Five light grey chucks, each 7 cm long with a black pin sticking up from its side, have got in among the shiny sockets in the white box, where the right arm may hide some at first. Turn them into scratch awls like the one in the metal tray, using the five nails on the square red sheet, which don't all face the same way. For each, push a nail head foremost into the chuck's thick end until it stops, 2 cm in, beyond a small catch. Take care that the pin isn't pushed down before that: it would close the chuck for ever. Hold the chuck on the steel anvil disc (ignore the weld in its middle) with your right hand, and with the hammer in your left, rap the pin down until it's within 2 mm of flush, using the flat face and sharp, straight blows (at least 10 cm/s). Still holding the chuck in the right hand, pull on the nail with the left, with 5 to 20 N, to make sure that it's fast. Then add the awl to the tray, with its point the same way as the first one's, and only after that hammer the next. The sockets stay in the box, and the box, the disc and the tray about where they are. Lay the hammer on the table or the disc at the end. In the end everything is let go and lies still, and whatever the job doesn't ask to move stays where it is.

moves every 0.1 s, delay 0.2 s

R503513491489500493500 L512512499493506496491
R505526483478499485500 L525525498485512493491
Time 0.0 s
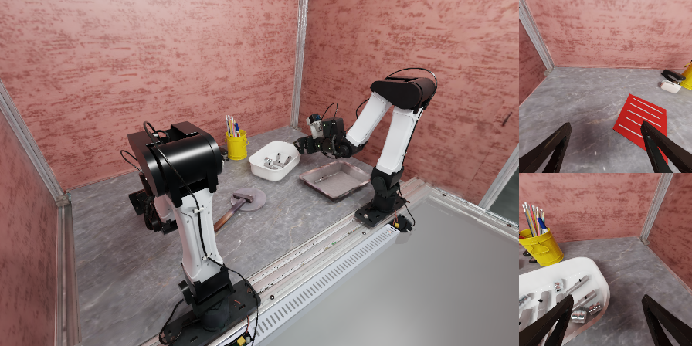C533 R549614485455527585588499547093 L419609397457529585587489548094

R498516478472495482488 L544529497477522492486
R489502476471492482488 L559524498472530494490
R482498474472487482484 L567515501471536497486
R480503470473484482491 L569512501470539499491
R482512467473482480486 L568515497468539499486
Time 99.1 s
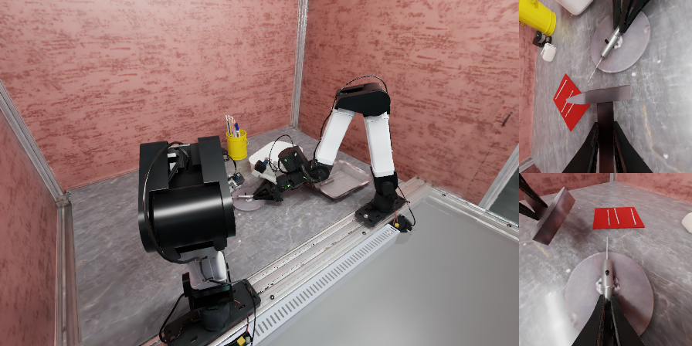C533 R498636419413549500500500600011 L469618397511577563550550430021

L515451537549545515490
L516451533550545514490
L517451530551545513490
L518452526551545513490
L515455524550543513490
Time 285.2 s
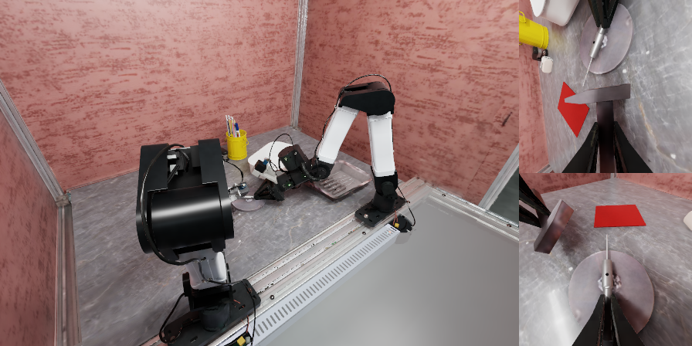C533 R499636418414552500500500600011 L469623392508584554553543427021

R496493501 L494498477482457468490
R496493501501500503490 L494500484486461470490
R496493500501500503490 L494502488488464472490
R496493501501500503490 L496509495494473480490
R496493501501500503490 L496512503499481487490
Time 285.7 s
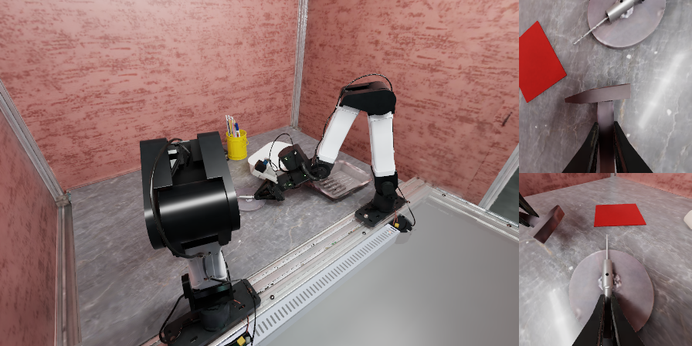C533 R499636418415552500500500600011 L463627384514591540591504459021

R496494502 L499514506502490492490
R496493501 L501517505502494495490
R496494501 L502513502501497496490
R496494500 L503508502501498497490
R496494500 L503503501501499497490
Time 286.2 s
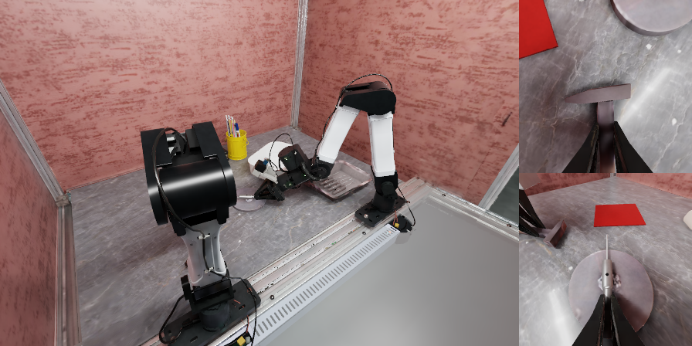C533 R499636419414552500500500600011 L461635382517591537596493474021

R497495500 L503503499500499497490
R498496501 L504503498500499497520
R499498500 L504503498500499497520
L504503498500499497517
L504502497499499497500
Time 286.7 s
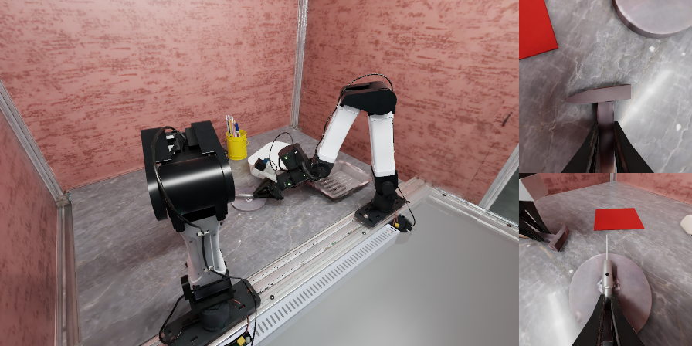C533 R498634419413550500500500600011 L461635383517591539596493474039

L503501497
L502501497
L501501497
L501501497
L502494492496499499500
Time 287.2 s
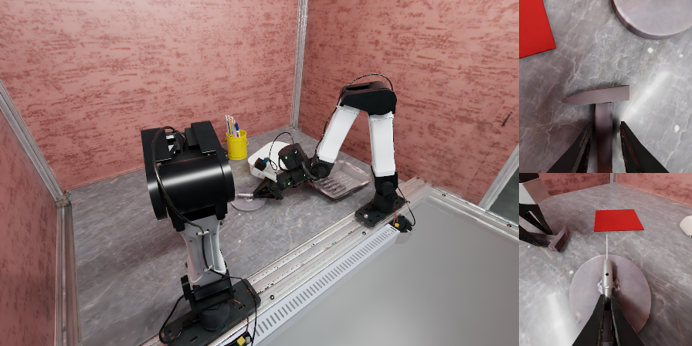C533 R498634419413550500500500600011 L461635383518590540596492475039

L503488488493498499500
L501478499491487497500
L498468514490476497500
L498474531486459493494
L501486537481445489494
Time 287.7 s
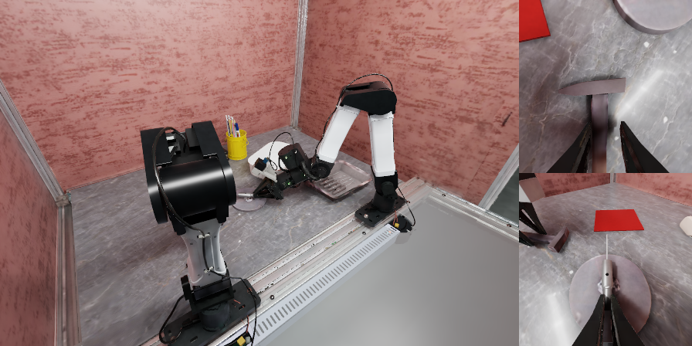C533 R498634419413550500500500600011 L462631382519592534598486484039

L502499537476434487493
L502501536475428488500
L500497536477424494495
L500496535477423499500
L502497537479423502500
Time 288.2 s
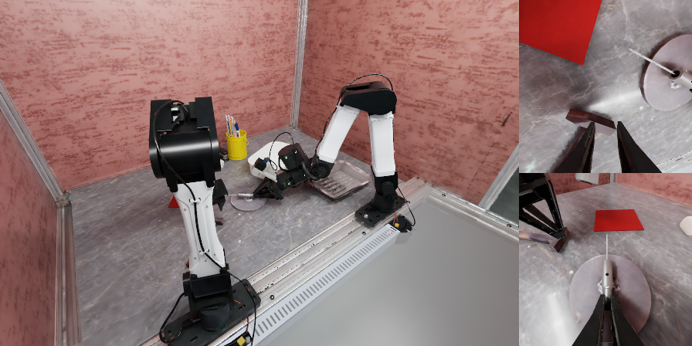C533 R498634419413550500500500600011 L463630400515596522580475555030

L502499538480424503500
L500507530485437503500
L499513523490451503500
L497516505492469504500
L497514498494482504500
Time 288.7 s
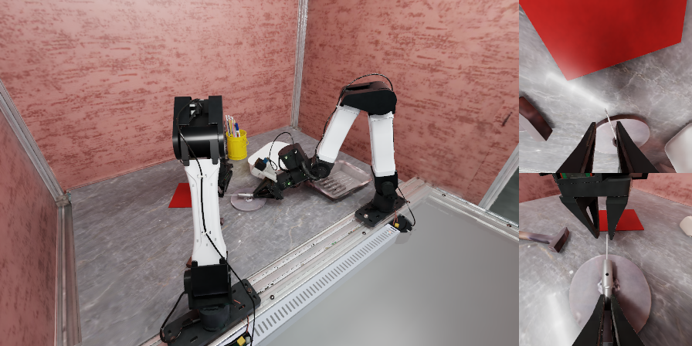C533 R498634419413550500500500600011 L465632417505599512514488598029

L497507496496491505500
L496503497497496505500
L497503497497499505500
L497503497497500505500
L497502497497501505500
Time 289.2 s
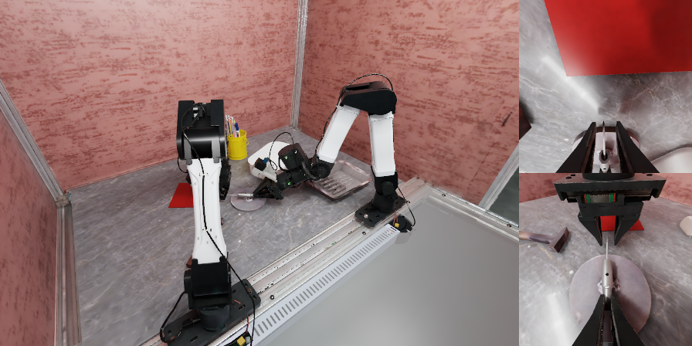C533 R498634419413550500500500600011 L466634416503600509498491600029

L496502497497501505500
L497501497498501504500
L497500498
L498498499
L499498499
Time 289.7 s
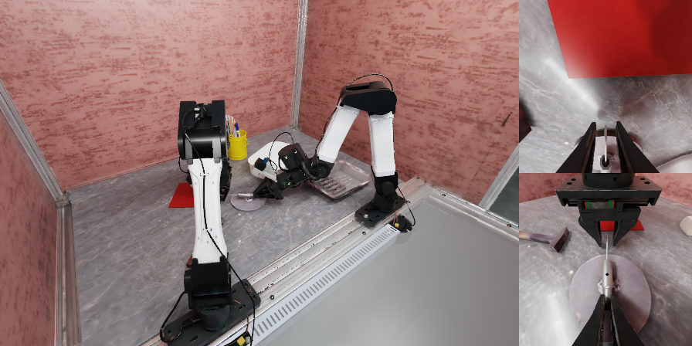C533 R498634419413550500500500600011 L465635416499600507499493600029

hold
hold
hold
hold
L501499501500500499472
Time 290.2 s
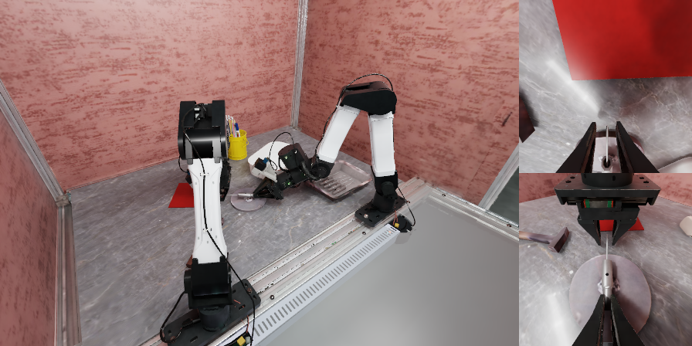C533 R498634419413550500500500600011 L465635416499600507499493600029

L501499501500500499472
L501499501500500499489
hold
hold
hold
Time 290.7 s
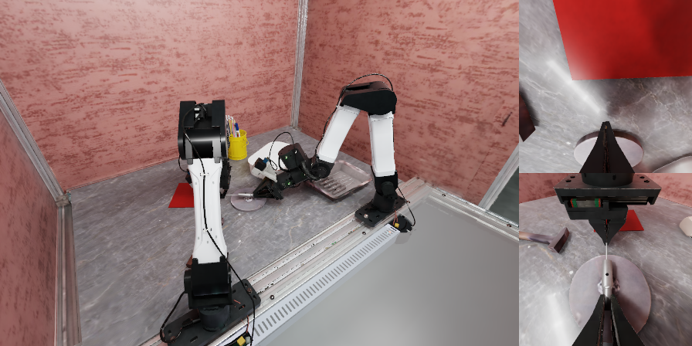C533 R498634419413549500500499600011 L465635416498600506499494600001

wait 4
R506507500499500496490 L493500501501499503500
R511514499498500494490 L485499501501498505500
R520524498497501489490 L473498501501497510500
R528535497496501484490 L463497502502496514500
R533540497496502481490 L458497502502495516500
R537546496495502478490 L451496502502494519500
R536544496495502479490 L452496502502494519500
R536544496496502480490 L452496502502494518500
R536544496496502480490 L452496502502494518500
R536544496495502480490 L453496502502494518500
R536544496496502480490 L452496502502494518500
R536544496495501480490 L452496502502494518500
R536544496495502480490 L453496502502494518500
R536544496495502480490 L453496502502494518500
R536544496496501480490 L452496502502494518500
R536544496495501480490 L452496502502494518500
R524529497497501487490 L470497501501496511500
R512514498498500494490 L488499500501498503500
R505506499499500497490 L497500501501499501500
R499499499500499500490 L506501501501501498500
L505501500500501498517
L504501501501501498517
L501501500500500499512
